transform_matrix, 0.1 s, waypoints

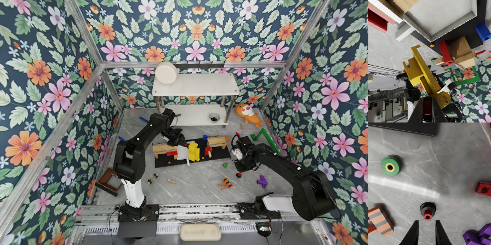R 207 -250 63, 6 1 -100, 27 -96 0, 22. L 310 70 170, -15 -66 -74, 88 -44 21, 13. Camera -125 84 908, 63 -1 -78, -2 -100 0
right matrix: 0.961 0.270 0.060 0.207 0.269 -0.963 0.015 -0.250 0.062 0.002 -0.998 0.063; gripper: 0.022
left matrix: 0.460 0.875 -0.150 0.310 0.615 -0.436 -0.657 0.070 -0.640 0.210 -0.739 0.170; gripper: 0.013

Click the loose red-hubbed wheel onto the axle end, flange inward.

right matrix: 0.962 0.270 0.036 0.201 0.270 -0.963 0.010 -0.250 0.038 0.000 -0.999 0.033
left matrix: 0.455 0.879 -0.144 0.310 0.619 -0.429 -0.657 0.070 -0.640 0.210 -0.740 0.170; gripper: 0.000
